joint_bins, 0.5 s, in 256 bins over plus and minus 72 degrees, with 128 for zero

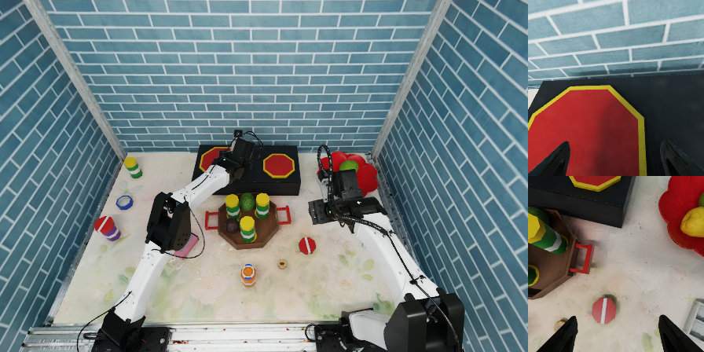R joints 9 72 60 -43 -4 -4, 325 -246 192, 55 15 -82, 25 -97 -1, 71. L joints -31 147 133 -27 -35 -15, 607 46 134, 83 16 -54, 8 -98 -17, 79. Camera -120 -52 890, 64 -2 -77, -1 -100 1

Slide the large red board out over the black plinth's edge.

128 128 128 128 128 128 201 128 128 117 139 128 128 222
